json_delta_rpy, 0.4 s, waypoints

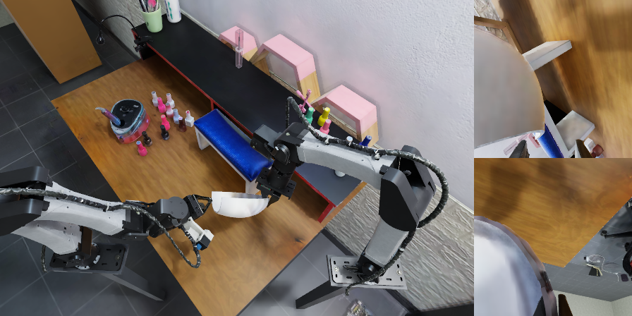R 153 -107 222, -31 22 -93, -41 -91 -8, 10. L 159 75 179, 60 -58 -55, -12 62 -78, 38. Camera -174 -31 965, 54 2 -84, 5 -100 1

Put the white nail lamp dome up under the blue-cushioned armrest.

{"right": {"rotation": {"roll": 0.1, "pitch": 0.0, "yaw": 0.1}, "grip": 0.00}, "left": {"position": {"x": 26.1, "y": -21.1, "z": -17.2}, "rotation": {"roll": -0.5, "pitch": -0.8, "yaw": -0.6}}}
